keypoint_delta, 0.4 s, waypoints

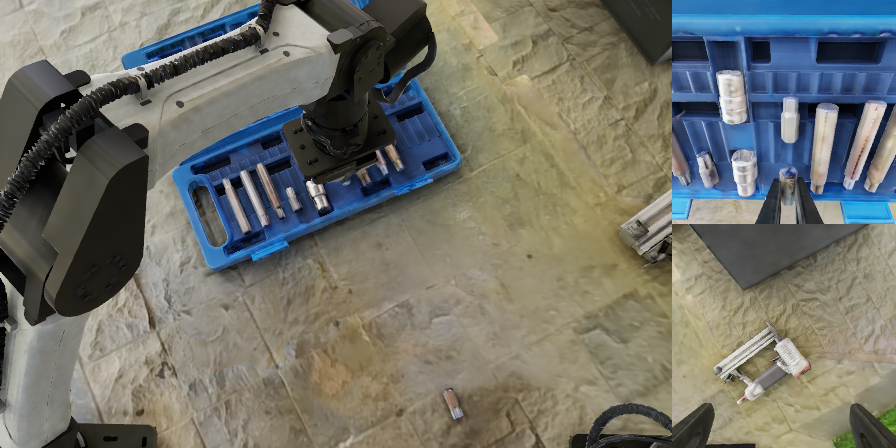R 485 394 268, 3 87 48, 100 -1 -5, 94. L -19 667 316, 0 100 -1, 91 0 41, 10. Camera 716, -4 94 35, 100 4 0

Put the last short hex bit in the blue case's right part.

R500500500 L500509500491501495510501503
